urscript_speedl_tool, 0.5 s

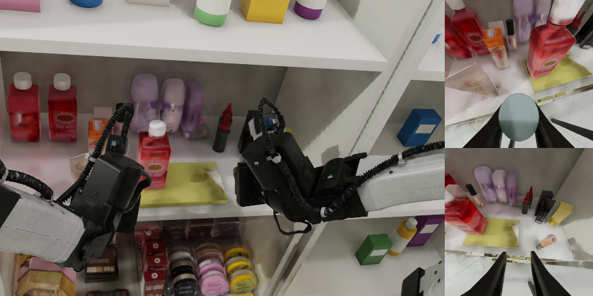R 167 574 595, -23 54 81, 95 -4 30, 37. L -61 626 542, 2 56 83, 100 1 -3, 41. Camera 703, 14 66 74, 98 -21 0

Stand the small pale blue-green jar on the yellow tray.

speedl(in_tool([-0.061, 0.133, 0.021, -0.15, -0.07, 0.05]), a=5) # right
rq_move(157) # right
speedl(in_tool([0.014, 0.198, 0.073, -0.11, -0.10, 0.17]), a=5) # left
rq_move(255) # left
